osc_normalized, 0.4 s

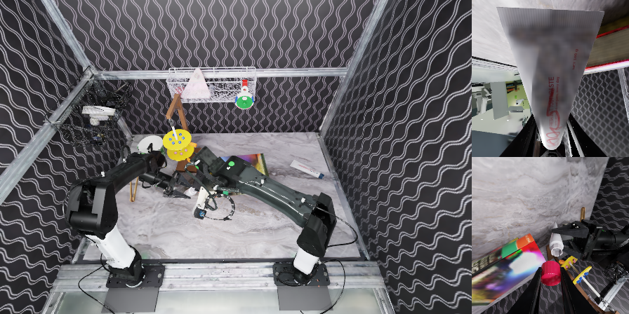R 243 56 232, 28 48 -83, 11 84 52, 27. L 271 119 152, -18 -86 -47, 95 -28 15, 37. Camera -126 -70 867, 63 0 -78, -1 -100 -1

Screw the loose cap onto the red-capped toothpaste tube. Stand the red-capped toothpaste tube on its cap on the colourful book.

[0.000, 0.008, -0.001, 0.000, -0.003, -0.002, 1.00, -0.001, 0.000, -0.002, 0.005, -0.001, -0.002, 1.00]
